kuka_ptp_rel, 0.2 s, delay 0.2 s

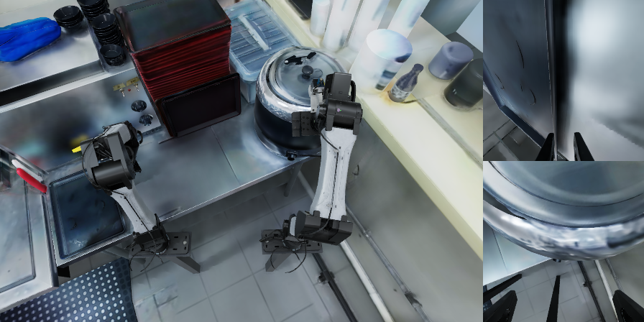R joints -12 76 99 -84 -6 -12, 274 -269 324, 50 1 -87, 3 -100 0, 95. L joints 18 111 68 -66 -32 -18, 223 397 44, -43 42 -80, 36 -73 -58, 20. Camera -188 -48 992, 46 -1 -89, -3 -100 0

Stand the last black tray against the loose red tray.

L: PTP_REL {A1 0.16, A2 -0.05, A3 -0.02, A4 0.15, A5 0.08, A6 0.34}
L: GRIP(20.8)
